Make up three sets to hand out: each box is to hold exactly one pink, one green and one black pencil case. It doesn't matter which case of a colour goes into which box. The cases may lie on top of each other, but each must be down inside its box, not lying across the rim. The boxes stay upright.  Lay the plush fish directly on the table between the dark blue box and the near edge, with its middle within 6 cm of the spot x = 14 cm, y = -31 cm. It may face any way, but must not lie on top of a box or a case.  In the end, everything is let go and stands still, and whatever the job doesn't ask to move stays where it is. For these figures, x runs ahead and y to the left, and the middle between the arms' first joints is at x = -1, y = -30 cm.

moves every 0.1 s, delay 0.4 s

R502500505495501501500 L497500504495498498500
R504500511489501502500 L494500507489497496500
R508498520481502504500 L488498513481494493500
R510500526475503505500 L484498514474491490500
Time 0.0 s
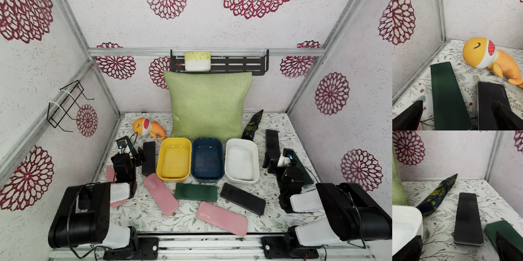C550 R595670355514518597599496487087 L416672360469533589595501532086

R512512526465504507500 L480504512467489487500
R511524522458503509500 L480515506461488485500
R511530518454503510500 L480528500456487482500
R511534515453503511500 L483535495453487481500
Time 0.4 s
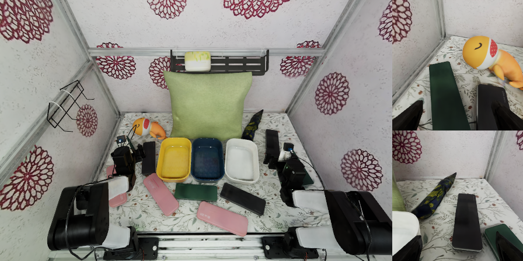C550 R596666361515525596599496485087 L414669366469541586594500534086

R509533511452503511500 L485532491454488479500
R508529508453503511500 L487526490455488478500
R508524506454504511500 L491537485460490478500
R507521503455504512500 L495551481463491480500
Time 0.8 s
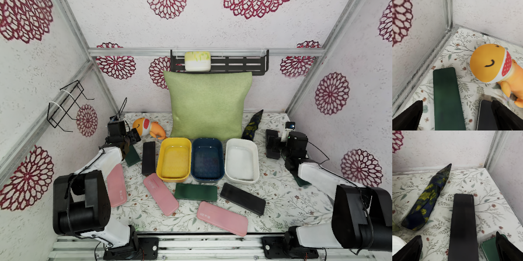C550 R601663375516552584598497482087 L407664377468566568590498544086

R505535496459503511500 L502559472471494485500
R503549489463503510500 L506554473480496490500
R499556478471502508500 L506532477488498494500
R496550477480501506500 L503514486494498496500
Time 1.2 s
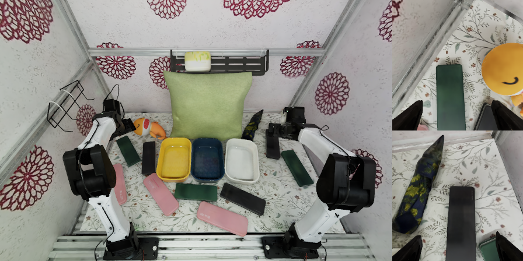C550 R606666388513581558598498480087 L400669385476589540584499554086

R496528481489501504500 L501506493497499498500
R497512489495501502500 L500506493497499498500
R498505494497501502500 L500506493497499498500
R498505494497501501500 L500506493497499499500
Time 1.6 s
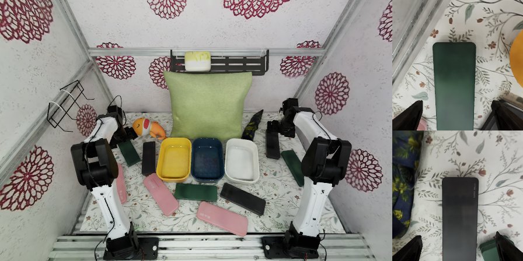C550 R608678391508595531598499478087 L401683379484596522582501557086

R498504495497501501500 L499506492497499499500
R499504495497501501500 L499506492496499499500
R499504495497501501500 L499506493497499499500
R499504495497501501500 L499505493497499499500
R499504495497501501500 L499505493497499499500
R499504495497501501500 L499505493497499499500
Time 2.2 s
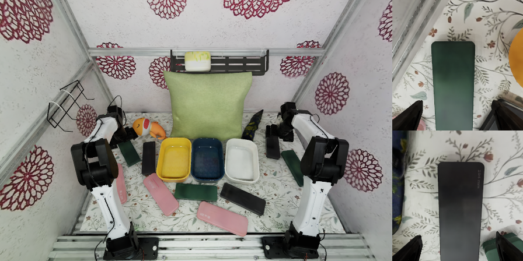C550 R607682388507596527597500478087 L401683379484596522582501557086

R499504495 L499505493497499499500
R499504496 L499505493497499499500
R499503498 L499505493497499499500
R499503499 L500504494497499499500
R499503499 L501504495497499499500
R500503499 L501503497
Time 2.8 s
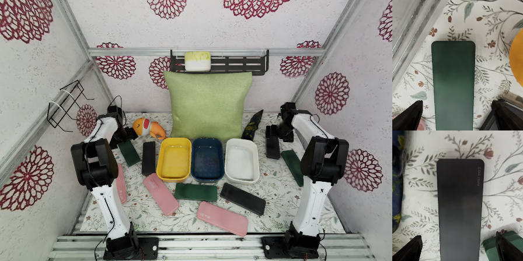C550 R607683387506597525597500477087 L401683379484596521582501557086

R500502499 L501503498
R500502499 L501502499
L501502499
L501502499
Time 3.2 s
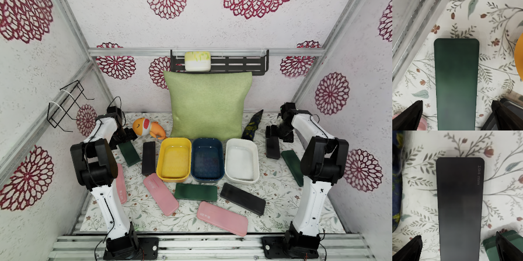C550 R607683387506597525597500477087 L401684378485597520582501558086

L501502500
L501502500
L501502500
L501502500
L501502500
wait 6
L500498502
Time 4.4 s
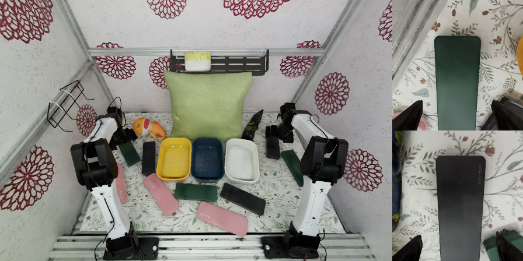C550 R607683387506597524597500477087 L401684377485597519581501558086

L500498502
L500498501
hold
hold
hold
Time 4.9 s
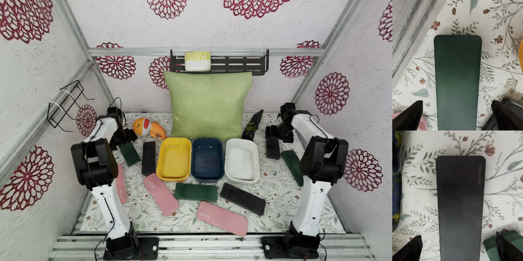C550 R607683387506597524597500477087 L401684377485597518581502558086

R501510503502500500500 L500510502502500500500
R502521506 L499520504503500501500
R501526505 L500527503
R501524506 L500527502501500500500
R501518506503500500500 L499523503
R501513507504500499500 L499520503
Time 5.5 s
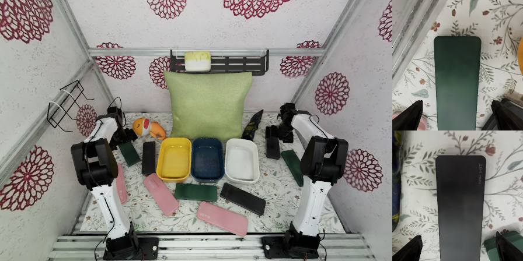C550 R607685387506597524597500477087 L401685378485597519581501558086

R501512507504500499500 L500519501
R501513505 L500519501
R501513505 L500518500
R501512504502500500500 L500517499
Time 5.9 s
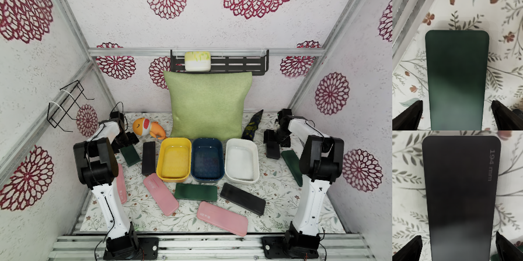C550 R607693386505597522597500477087 L401692377485597519581501558086

R501510502500500500471 L500513498500500500472
R500510499499500500471 L500512497499500500472
R499507496497500500484 L503509495498501499485
R499505493496500500490 L504506493497501498490
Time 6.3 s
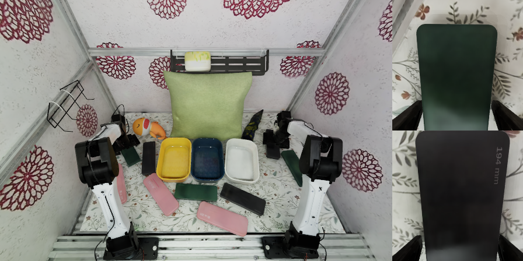C550 R607696387505597524597501477087 L401696377485597519581501558086

R499492490495500500490 L505494491496501498490
R499480488494500500489 L505482488495501497490
R499460490495500500490 L505461490496501498490
R499442493497500500490 L503443493497501499490
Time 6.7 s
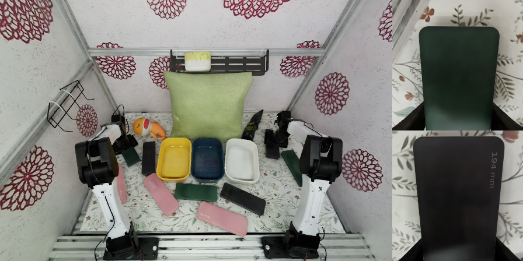C550 R607696387505597525597501477070 L400696377483597519581503559070

R500430498 L502431495
R500425497 L502425494
R500433499503500499490 L502435495502500500490
R501442502505500499490 L501445497503500500490
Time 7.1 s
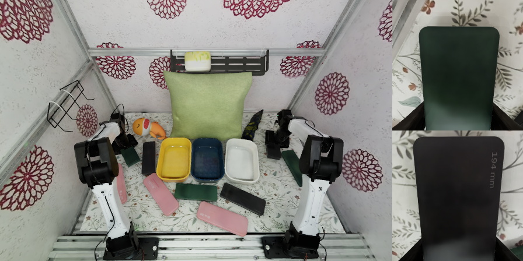C550 R607692385505598519597500477070 L401692375486598514581503558070

R500463499503500499490 L502464496
R500478497 L502477495
R500489496 L503488494
R500490499 L502491495
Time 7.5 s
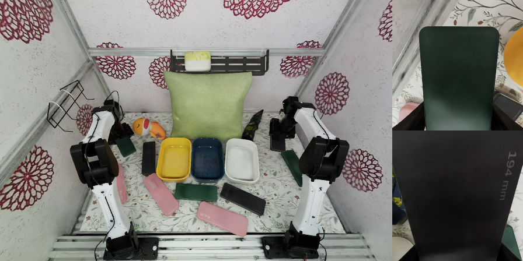C550 R607673388505597522597500476070 L400674379485597517581502558070

R501489501 L501490497
R501489502 L501490499
R501489502 L501490499503500501490
R501488503503500499490 L501490499503500501490
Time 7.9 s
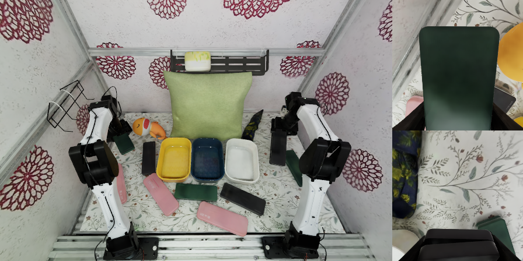C550 R607669387505597522597500476070 L401669378486598517581502558070

R501489503503500499490 L501490499
R501488503503500499490 L501489499503500501490
R501489503503500499490 L500489499503500501490
R501489503503500499490 L500489499503500501490
R501490503503500499490 L500489499503500501490
R501490503 L500489499503500501490
R498490515503500499490 L500489499503500501490
R495490527503500499490 L500489499503500501490
R495501529 L500489500503500501490
R493514518 L500492501
R492524503 L500497502
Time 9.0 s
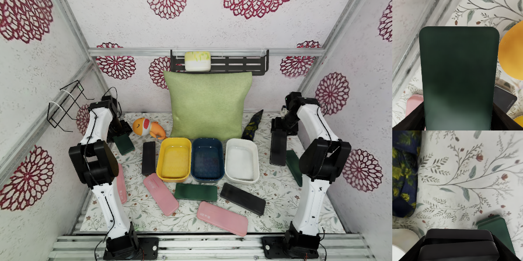C550 R607668387505597522597500476070 L401669377486598516581502558070

R494524502 L499499502
R496525503 L499499502
R497517508505500499490 L499499501
R498508516508499499490 L500499502
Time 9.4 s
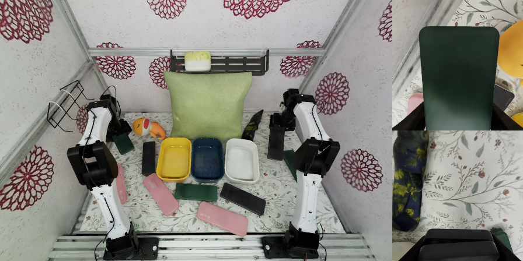C550 R607671395505597524597500476070 L401667377485597517581502558070

R499503521510499499490 L500499502
R500506524510499498490 L500499502
R501513526510500498490 L499499501
R501519528510500498490 L499499501
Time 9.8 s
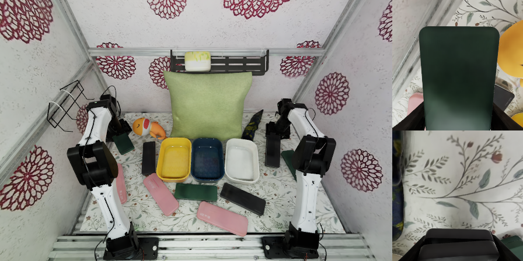C550 R607685392504599515597500476070 L401667377485597517581502558070

R502527529510500498490 L499499501
R502532529509500498490
R502532529509500498490
R502519525509500498517
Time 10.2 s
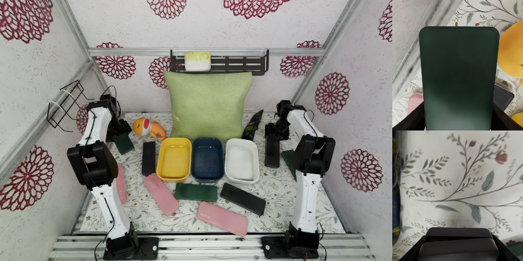C550 R607687392504599516597500476070 L401667377485597517581502558070

R501506523510500498517
R501489518508500498513
R500474509503500498500
R496467492
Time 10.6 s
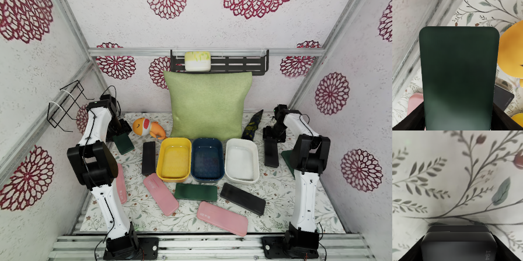C550 R607696395503599517597501476072 L401667377485597518581502558070

R492464475
R487474453
R485470450505500498500
R486469465510500498500
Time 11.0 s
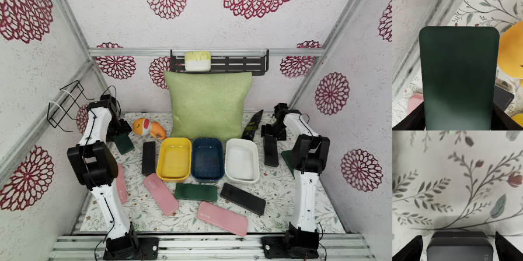C550 R607694399504597523597501477086 L401667377485597518581502558070

R489472478512500497500
R495478497511500497500
R497483505509500497500
R499484511508500498500
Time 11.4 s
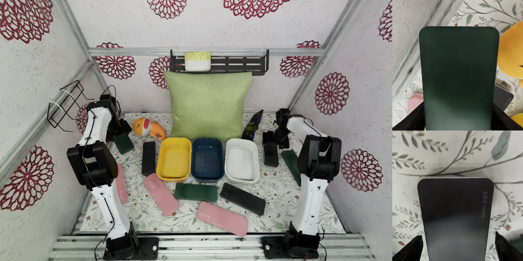C550 R604692380503599514597500477086 L401667377485597518581501558070

R499485509507500498500
R499485506506500498500
R499485505505500498500
R499485505505500498500
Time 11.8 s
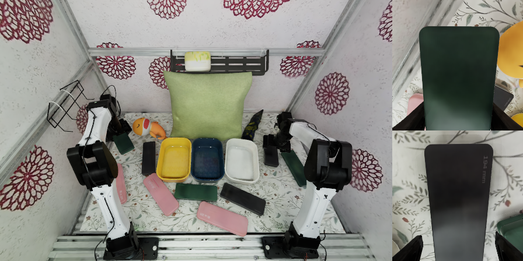C550 R602689375503598519597501477086 L401667377485597518581501558070

R499485505505500498500
R499485505505500498500
R499485505505500498500
R499485505505500498500
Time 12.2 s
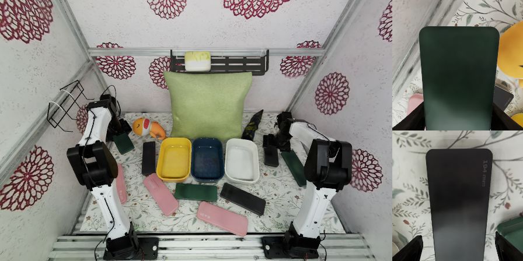C550 R602689376503598520597501477086 L401667377485597518581501558070

R499485505505500498500
R499486505504500498500
R499489504504500498500
R500494502
R501497501
R501498501
hold
R500498501
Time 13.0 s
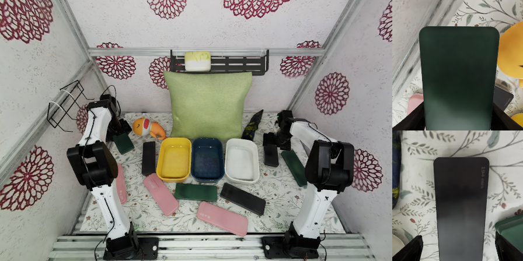C550 R602686377505597524597501477086 L401667377485597518581501558070

R500498501
R500498501
R500498501
R501498501
R501498501
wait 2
R501504500 L513500497500504500490
R501511501502500500500 L526500494500507500490
R501517500 L549498489500513500490
R501520500 L565494489502518500490
R501517502 L576493488503521500490
R501517503 L579494488504522500490
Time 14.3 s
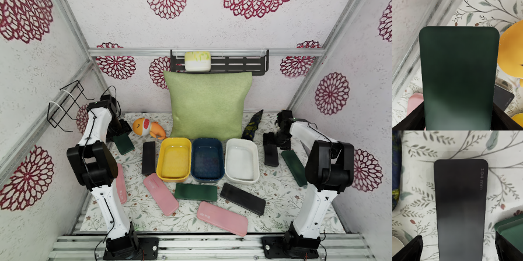C550 R602687377505597524597501477086 L402668376485597517582502558070

R501518503 L580496487503522500490
R501519502 L580499487502522499490
R501520501498500500500 L580499486502522499490
R501522499 L580500485502521499490
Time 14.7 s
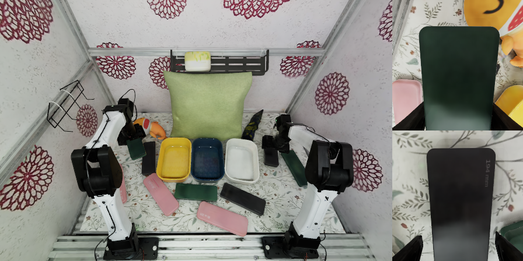C550 R602692376505597525597501477086 L423667370488598518590503543070

R501520497496500500473 L572505485501519499490
R500520495495500500473 L565510487501517499490
R500516492494500501485 L540519492501510499490
R500513490493500501489 L521525498501505499490
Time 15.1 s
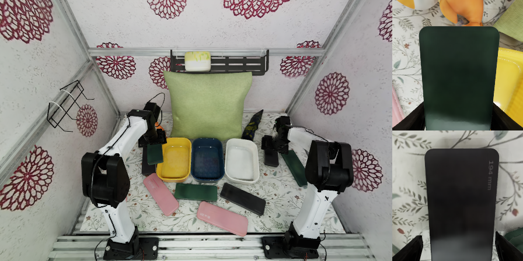C550 R602693377506596528597501477086 L450666365493597522598502518070

R499501487492500501489 L507532505502500498490
R499489485491500501489 L505534511504500498490
R499468486491500501490 L505542511504500498490
R500451489493500501490 L505550511503500498490
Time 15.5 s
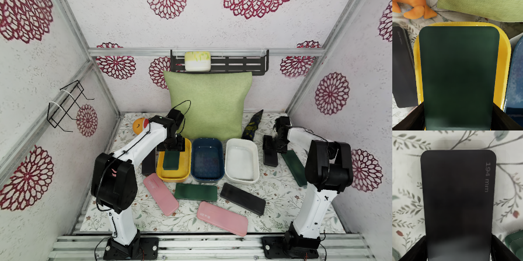C550 R602694377506596528597501477070 L470670359498597523600502499070

R500437494497500500490 L504549509
R500433494 L504546508
R500445496499500500490 L503538507500500499490
R501459499500500500490 L503532507
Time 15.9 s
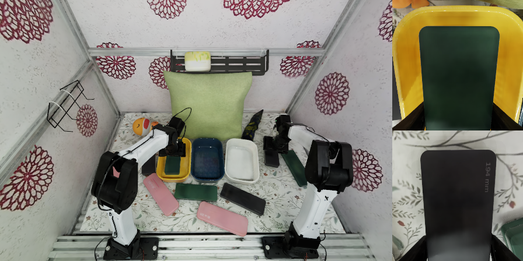C550 R602690375505597522597500477070 L471680359499597524600502499070

R501480497 L502524505499500500518
R501492495 L501517502499500500518
R501498496 L500499501498500501513
R501498498 L500485499
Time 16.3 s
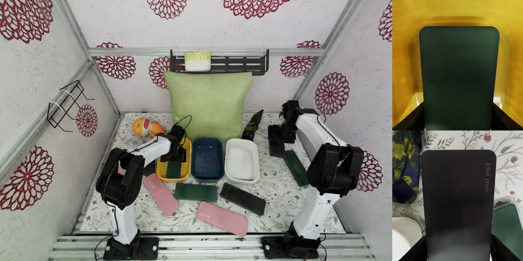C550 R602669377506596526597500477070 L471692359499597525600501499070

R501498500 L499463498
R501497501 L500443499
R501497501 L497434484498494497500
R501497501 L494435468497488493500
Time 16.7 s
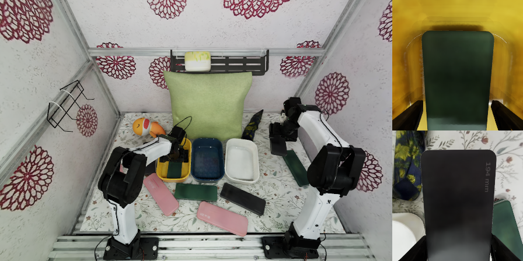C550 R602667376506597525597500477070 L471694360499597526600501499086

R501497501 L489461438495478487460
R501497501 L488485420494470481460
R501497501 L488503410495464477460
R501497501 L492505415499461474460
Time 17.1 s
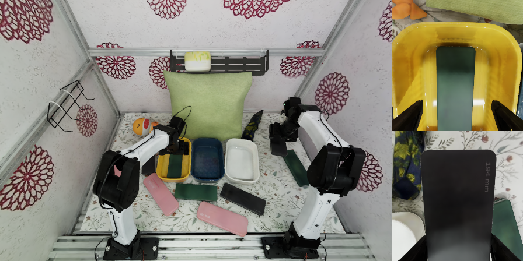C550 R602667376506597524597500477070 L472676361501596529600499502086

R501497501 L497505426504461474463
R501497501 L498507432507461474484
R501498502 L503526464505472481500
L505543493501481489500
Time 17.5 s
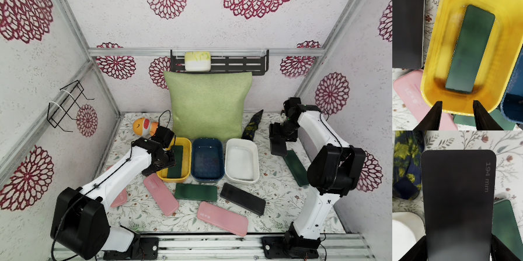C550 R601667376506597524597500477070 L465669335507595529594484530027

R501502500 L507545516499488495500
R501503500 L509537522500494498500
R501504500 L509516520504497497500
R501503500 L508501518506498497500
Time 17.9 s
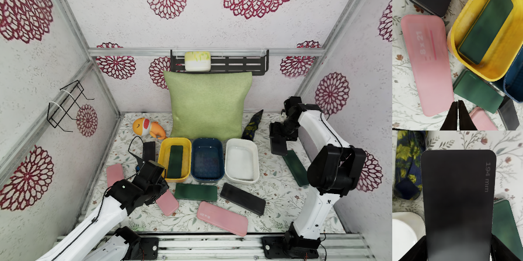C550 R602665376506597525597500477070 L463672313518590541575461554000

R501503500 L504499511504499498500
R501503500 L501502506
R501503500 L500503503
R501503500 L499504502
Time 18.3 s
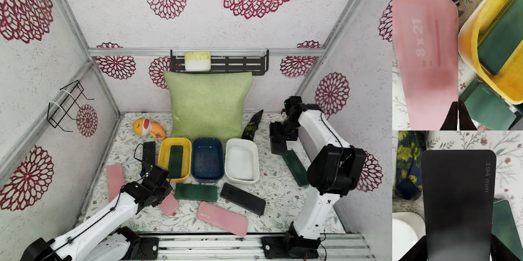C550 R602665377506597525597500477070 L465684316516591539570462560000

R501503500 L499504502
R501503500 L499504501
R501503500 L499504501
R501503500 L498504501
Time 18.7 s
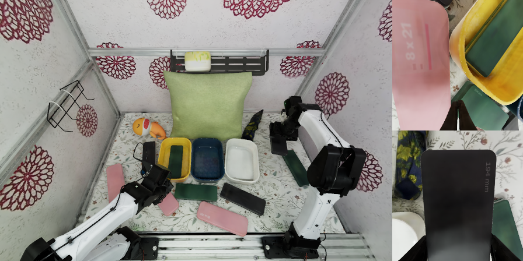C550 R602665376506597525597500477070 L466683318518589542569459559000

R501503500 L499504501
R501503500 L499504501
R500503500 L499504501
R500503500 L499504501
R486503494 L503513509500499500500
R472503488 L507521516501499499500
R448502477499498500490 L507525516
R429494472502497500490 L506521515502499499500
R418488469504498500490 L506514514503499499500
R417487468505500500490 L505513513
R426496470504503500490 L502510509501499500500
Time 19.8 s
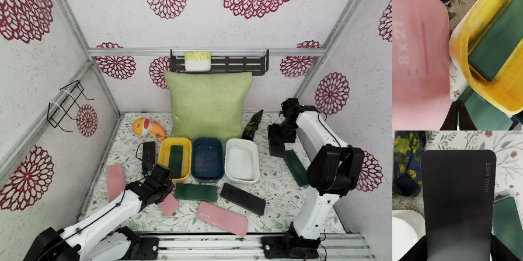C550 R597668374505598522597500477070 L467688319517590540570460560000

R434504471503504500490 L501508505
R460515481503506500490 L492504497
R481522490503506499490 L483503488
R496526501505506500490 L481487485
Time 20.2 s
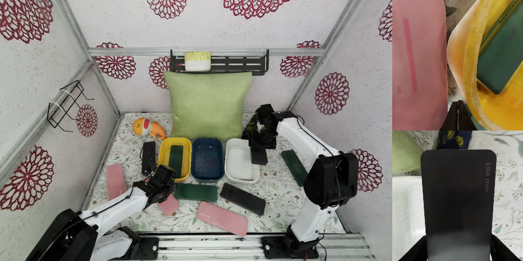C550 R570667363503597522599500486070 L468694322517590541569460560000

R501527509507505500490 L485472485498502502500
R500533510507504501490 L485470485495503510540
R500539510506503500490 L482474484491503517540
R500539507504502500490 L476487481489502525540
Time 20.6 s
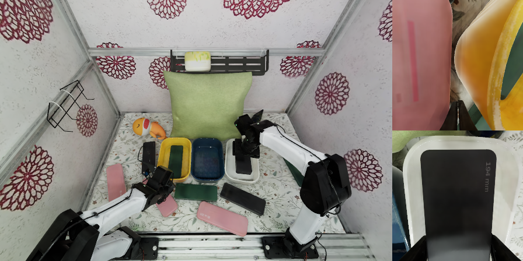C550 R555674355503598521599500486070 L465694322517589543567458561000

R500537506503502499490 L472495478488502530540
R500531505 L469499479489502532540
R501526504 L467497481490502533521
R501517503501501499517 L471501486493501527505
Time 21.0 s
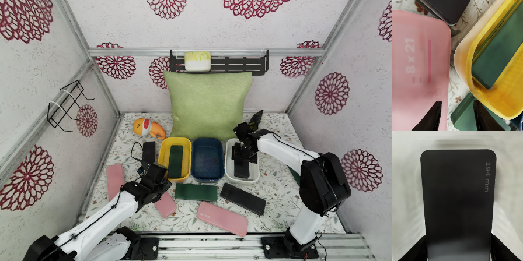C550 R555684356503597523599501484070 L462684320511589544569461561043

R501510502500501498517 L477506489495501522500
R501493499499501498513 L482506492496500515500
R502477499 L488504494497500510500
R501453499 L490502494497500507500
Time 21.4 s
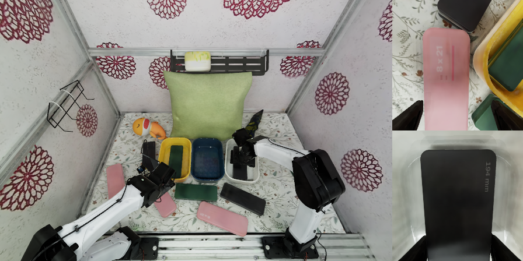C550 R555693356503597525599501483072 L456683316488593536578486561086

R501433497501500499500 L492502494497500505500
R493432475502488499500 L493503494497500505500
R486441452502477498500 L494503494497500505500
R476468425501462497500 L493503493497500505500
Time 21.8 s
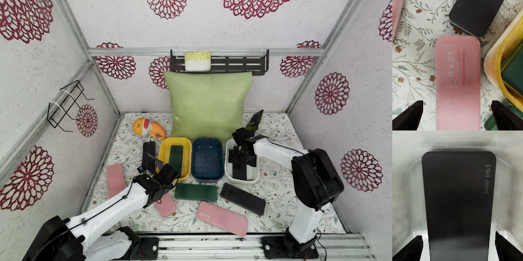C550 R555691357503597524599501483085 L453684315477591535579496561086

R469491412501453496500 L494503493497500504500
R466504410501449497500 L494503493497500504500
R463503417504447500500 L494503493497501504500
R460499423506447503500 L494502494497501504500
